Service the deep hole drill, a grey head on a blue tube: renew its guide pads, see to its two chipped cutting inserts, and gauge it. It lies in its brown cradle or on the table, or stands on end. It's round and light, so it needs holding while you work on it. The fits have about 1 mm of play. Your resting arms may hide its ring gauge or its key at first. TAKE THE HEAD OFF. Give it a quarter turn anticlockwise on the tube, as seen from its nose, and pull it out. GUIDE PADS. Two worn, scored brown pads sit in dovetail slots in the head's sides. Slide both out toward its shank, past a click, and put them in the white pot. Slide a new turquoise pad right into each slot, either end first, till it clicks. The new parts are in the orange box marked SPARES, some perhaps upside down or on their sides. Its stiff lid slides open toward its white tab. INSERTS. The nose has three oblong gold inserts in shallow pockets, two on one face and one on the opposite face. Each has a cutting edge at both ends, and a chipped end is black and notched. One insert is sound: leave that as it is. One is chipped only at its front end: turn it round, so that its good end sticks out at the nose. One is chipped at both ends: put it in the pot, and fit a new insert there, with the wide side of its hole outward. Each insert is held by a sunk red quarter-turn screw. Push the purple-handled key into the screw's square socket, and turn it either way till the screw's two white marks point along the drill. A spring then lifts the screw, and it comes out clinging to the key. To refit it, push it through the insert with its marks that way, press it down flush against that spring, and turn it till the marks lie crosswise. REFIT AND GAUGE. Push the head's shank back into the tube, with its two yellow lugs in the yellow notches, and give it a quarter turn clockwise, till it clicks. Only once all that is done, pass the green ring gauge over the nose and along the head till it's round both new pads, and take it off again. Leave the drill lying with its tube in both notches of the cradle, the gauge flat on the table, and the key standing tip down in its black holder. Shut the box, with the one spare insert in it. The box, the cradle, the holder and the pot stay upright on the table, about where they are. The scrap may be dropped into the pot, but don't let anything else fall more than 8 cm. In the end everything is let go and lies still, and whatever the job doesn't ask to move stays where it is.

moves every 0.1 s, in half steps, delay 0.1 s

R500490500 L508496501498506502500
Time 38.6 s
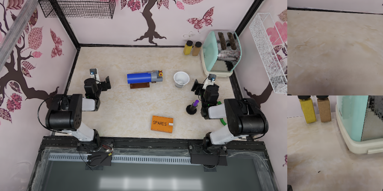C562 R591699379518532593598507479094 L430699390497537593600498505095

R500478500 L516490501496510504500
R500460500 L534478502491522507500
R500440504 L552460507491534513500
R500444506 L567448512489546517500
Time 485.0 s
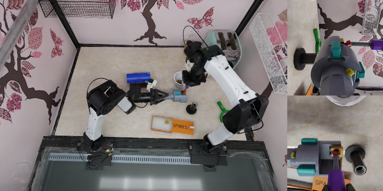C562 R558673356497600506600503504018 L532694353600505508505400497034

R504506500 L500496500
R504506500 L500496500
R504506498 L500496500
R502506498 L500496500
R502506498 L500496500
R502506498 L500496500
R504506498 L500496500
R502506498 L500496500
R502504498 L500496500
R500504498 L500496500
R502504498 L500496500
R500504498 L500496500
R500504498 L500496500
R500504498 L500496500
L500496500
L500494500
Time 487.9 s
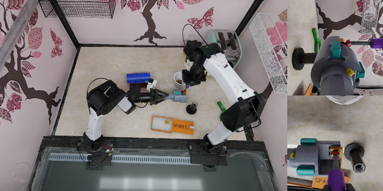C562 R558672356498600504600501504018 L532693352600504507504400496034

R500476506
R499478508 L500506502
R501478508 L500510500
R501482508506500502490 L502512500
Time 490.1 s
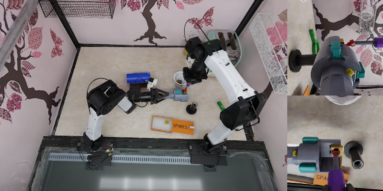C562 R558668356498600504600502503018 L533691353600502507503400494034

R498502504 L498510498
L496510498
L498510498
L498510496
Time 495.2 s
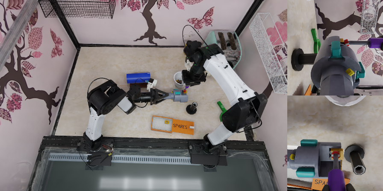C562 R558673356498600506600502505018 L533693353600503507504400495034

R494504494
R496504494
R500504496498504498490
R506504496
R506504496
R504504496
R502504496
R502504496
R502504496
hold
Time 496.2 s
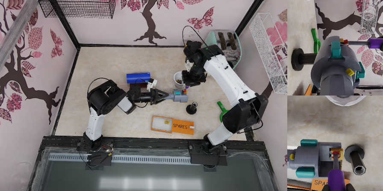C562 R558673356498600506600502505018 L533693352600503507504400495034

hold
hold
hold
hold
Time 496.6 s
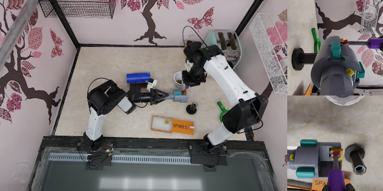C562 R558673356498600506600502504018 L533693352600504507504400495034

hold
R500500496
R502500494
R503500492
R503500492
R502500494
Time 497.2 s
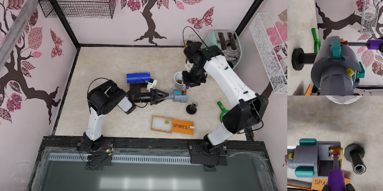C562 R558673355498600506600501503018 L533693352600504507504400495034

hold
R500500498
hold
R500502500
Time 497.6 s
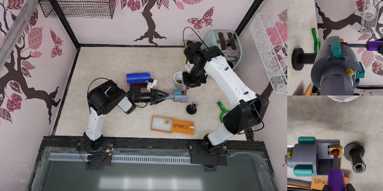C562 R559673354498600505600501503018 L533693352600504507504400495034

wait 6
R500502502
R498502502
R498504504
R498508504
R498512504
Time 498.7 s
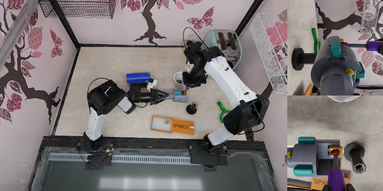C562 R559674354498600506600502503018 L533693352600504507504400495034

R498514504
R498514504
R500514504
R500514504
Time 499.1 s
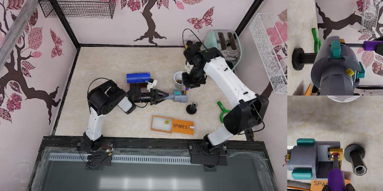C562 R558675355498600505600501503018 L533693352600504507504400496034

R500512504 L500494500
R498512504 L500490500
R498510502 L500488500
R500510502 L500488500
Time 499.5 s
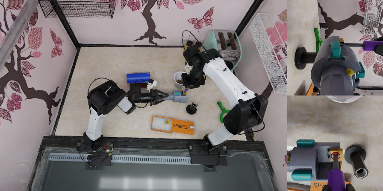C562 R558677355498600506600502503018 L532694352600505507506400497034

R500506502 L502486500
R500506502 L502486500
R500506500 L502486500
R500506502 L500486500
R500506502 L500486500
R500506500 L502486500
R500506500 L502486500
R500504500 L502486500
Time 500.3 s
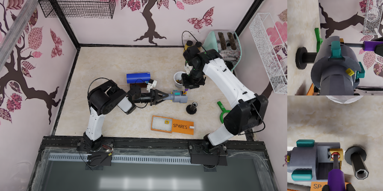C562 R558678355498600506600502503018 L532695352600506507506400498034

L500486500504500496490
L502486500504500496490
R500502500498526502490 L502486500504500496490
R500502500498552504490 L500486500504500496490
R500502500498590506490 L500486500
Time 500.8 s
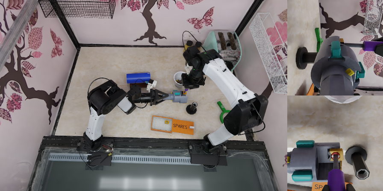C562 R558678355498600506600502498018 L532695352600506507506400498034

R500502500495618508490 L500486500
R502502500495636510490 L500486500
R502502500495646510490 L500486500
R502502498493650510490 L500488500
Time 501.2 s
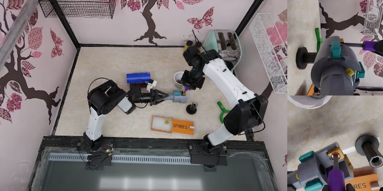C562 R557678355497600506585506447018 L532695352600506508506400498034

R502502498493654510490 L500488500
R502502498493638510490 L500486500
R504502498493622508490 L500488500
R504502498496582504490 L500488498
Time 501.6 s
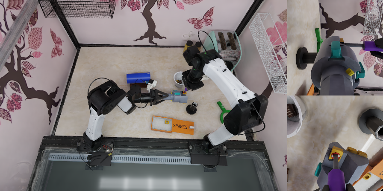C562 R556678355496600506531507405018 L532695352600506508506400498034

R502502496496550502490 L500488500
R502502498496526500490 L500488500
R502500502494512498490 L500488500
R502494502494506498490 L500488500
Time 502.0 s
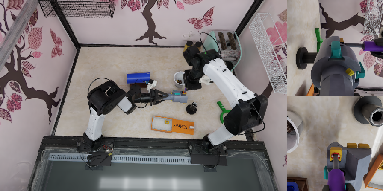C562 R556678356496600506505506400018 L532695352600506508506400498034

R502490502494504498490 L500488500
R502488502 L500490500
R500486500 L502494498
R500484500
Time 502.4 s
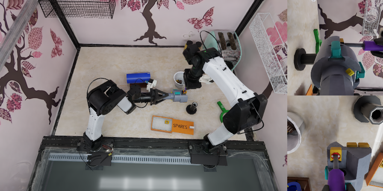C562 R556676356496600506503506400018 L532694353600505508505400497034

R500482502496500496490
R500476502
R500472500
R500466498 L500506500
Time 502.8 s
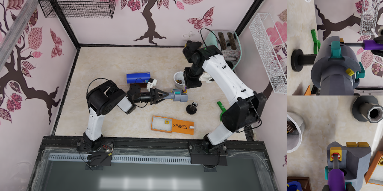C562 R556674356497600504502504400018 L532692353600503508504400495034

R502460498 L500512500
R502462498 L500516500496500504490
R502468496 L500522502493500508490
R502476496 L500528502491500509490
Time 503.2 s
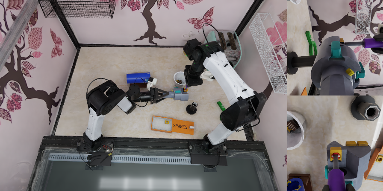C562 R556670356497600504502504400018 L533689353600499508500400491034

R502482494 L500532500489500511490
R502484496 L500534500489500511490
R502484498 L498532500489500511490
R500484498 L498532500489500511490
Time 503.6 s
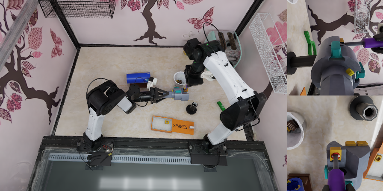C562 R556669356498600503502503400018 L533689353600499507499400490034

R500484498 L498532500489500509490
R500484498 L498532500489500509490
R502486500 L498528500489498507490
R502494500 L498516498496500504490
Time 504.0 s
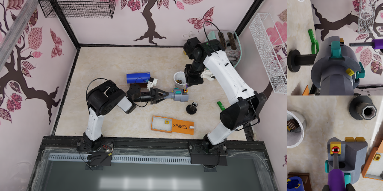C562 R556668356498600503503503400018 L533691353600503507503400494034

L498508498
L498504500
hold
hold
hold
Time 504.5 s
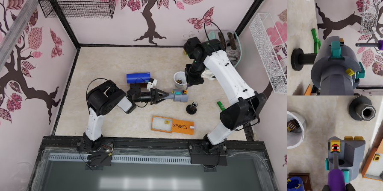C562 R556667356498600503503503400018 L533692353600504507505400495034

hold
hold
L500494500
L500496500
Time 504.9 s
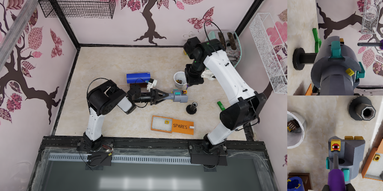C562 R556667356498600503503503400018 L533693352600504507505400495034

hold
hold
hold
hold
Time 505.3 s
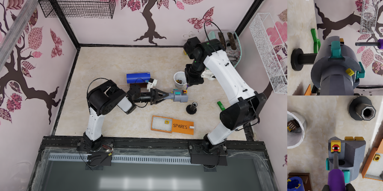C562 R556667356498600503503503400018 L533692352600503507504400495034

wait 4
R504496496502500502490
R507492492504500502490
R522500477502502502490 L500498502
R535510462500504500490 L498496504
R547530451494506498490 L491488511498496500490
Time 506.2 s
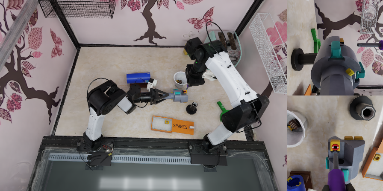C562 R557667354498600505502505400018 L533692352600503507504400495034

R551538453492506497490 L487482519498494500490
R549542461492504497490 L484476523498492500490
R534532478 L484474523500492500490
R525528486496498500490 L482474527500492498490
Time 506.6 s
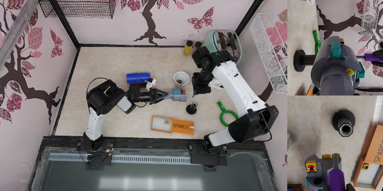C562 R565672345499600501497501400018 L531693354599504509505400496034

R521526489 L480476527502492498490
R521530485496498500490 L478478531502490498490
R517526487 L480480527502492498490
R515520489 L484480523502494498490
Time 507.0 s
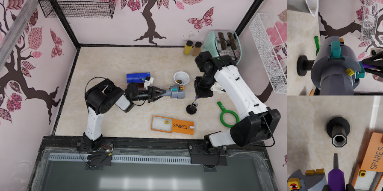C562 R568676343500600499497499400018 L529693358599505513505400496034

R510514495 L491480515
R508512497498498500490 L491484513
R506512498 L493488512502496498490
R506514498 L491492513
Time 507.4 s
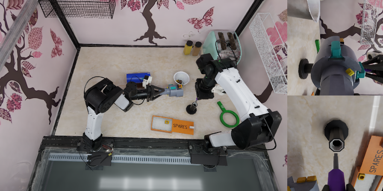C562 R569678342500600500497500400018 L527693360599505515505400496034

R506516496 L491496515
R506512496 L491498513
R506508498 L493498510
R506506498 L498494506
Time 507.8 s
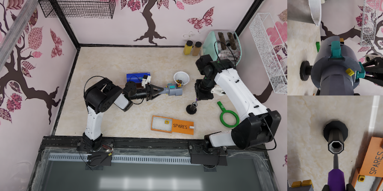C562 R569680342500600499497499400018 L526693361598505517506400496034

R506504498 L500492504
R504504496 L500490504
R504504496 L500490506
R504504496 L500492504
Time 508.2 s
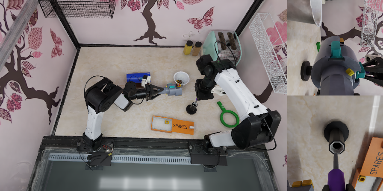C562 R570680342500600499497499400018 L526694362598505517505400496034

R502504496 L500492506
R502502498 L500492504
L502494502
L502494502
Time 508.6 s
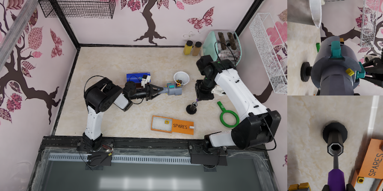C562 R570680341500600498498498400018 L525693362598504518505400496034

L502494500
L502494500
hold
hold
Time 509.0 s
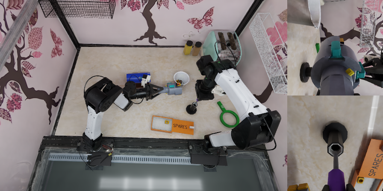C562 R570680341500600498498498400018 L526693362598504517505400496034

hold
R498502500
R498504500
R498514500
R498522500
R498530502
R496530506
R495522508
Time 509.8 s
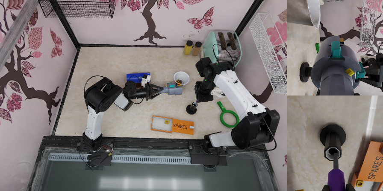C562 R570684340501600497498497400018 L526693362598504517505400496034

R495518508
R495516508
R496520506
R496514504
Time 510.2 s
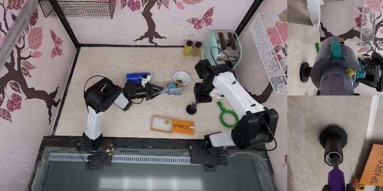C562 R570687341500600497498497400018 L526693362598504517505400496034

R496514506
R496514506
R496512504
R496510504
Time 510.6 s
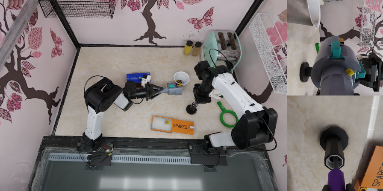C562 R570690341500600498498498400018 L526693362598504517505400496034

R498508504
R498506502
R496504502
R496502502
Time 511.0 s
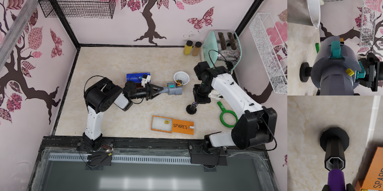C562 R570691341500600498498498400018 L526693362598504517505400496034

R496502502
hold
hold
hold
hold
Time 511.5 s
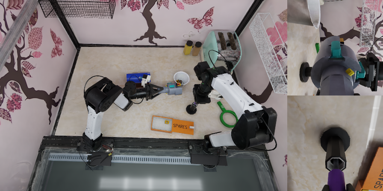C562 R570691341500600498498498400018 L526693362598504517505400496034

hold
R500504500
R500508500
R500514500
R498518500
R498516502
R498514504
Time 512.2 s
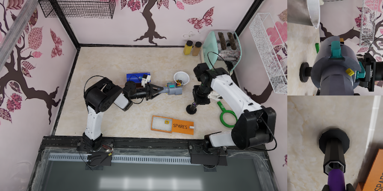C562 R570693341500600498497498400018 L526693362598504517505400495034

R498514504
R498514504
R498514502
R498514504
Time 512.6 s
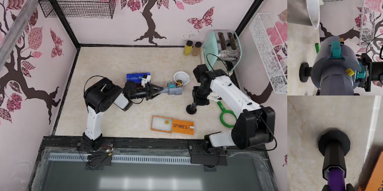C562 R570695341500600498497498400018 L526693362598504517505400495034

R498512504
R498512502
R498508502
R498506500
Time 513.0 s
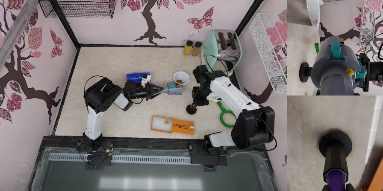C562 R570697341500600499497499400018 L526693362598504517505400495034

R498504500
R498504500
R498504500
R498504500
R498504500
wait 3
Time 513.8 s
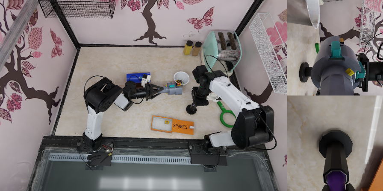C562 R570697341500600499497499400018 L526693362598504517505400495034

hold
hold
R500500500500498500518
R500500500500498500518
R500500500500498500515
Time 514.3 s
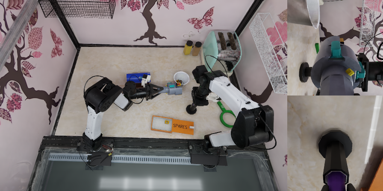C562 R570697341500600498497498400027 L526693362598504517505400495034

hold
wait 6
R500490500
R500480500
R500458500
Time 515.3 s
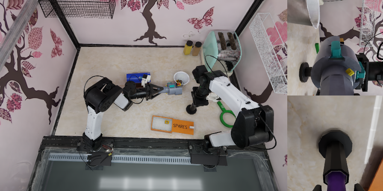C562 R570697341500600498498498400034 L526693362598504517505400495034

R500436500
R488428493500492500500
R479432483498486500500
R462452467496474500500
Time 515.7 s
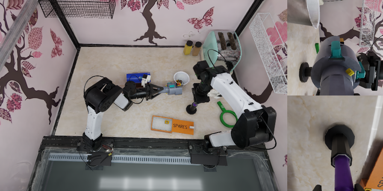C562 R569689343500600500500500400034 L526693362598504517505400495034

R450468461496464500500
R443482454496458500500
R441488456500456500500
R443496454502456500500
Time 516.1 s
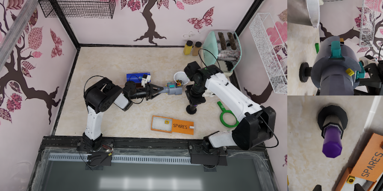C562 R559686337500600497521497402034 L526693362598504517505400495034

R447504450502454502500
R451518447502454500500
R453524451502454502500
R455532453504456502500
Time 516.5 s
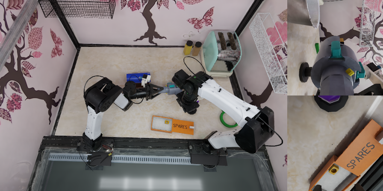C562 R550689328502600496546496411034 L526693362598504517505400495034

R461532459504460504500
R468524468506470506500
R473520478506476506500
R477516482506480506500
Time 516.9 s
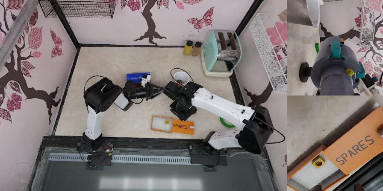C562 R544695320503600496564495424034 L526693362598504517505400495034

R481516483506482506500
R485514485504486504500
R489510489504490506500
R490504495504492506500
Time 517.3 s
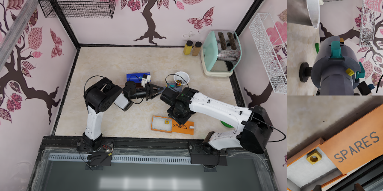C562 R542698317503600496572495430034 L526693362598504517505400495034

R492504493504492504500
R491504491504492504500
R491506489504492504500
R494506494504494504500
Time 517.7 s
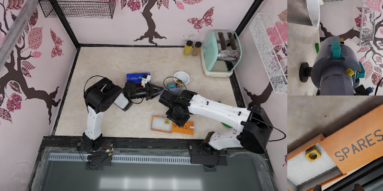C562 R541700315502600497575496434034 L526693362598504517505400495034

R496500498504496504500
R498496502
R498494502
R498494502
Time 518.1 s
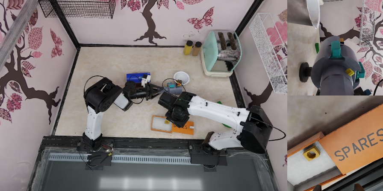C562 R540701315502600497576496436034 L526693362598504517505400495034

R500494502
R500496500
hold
hold
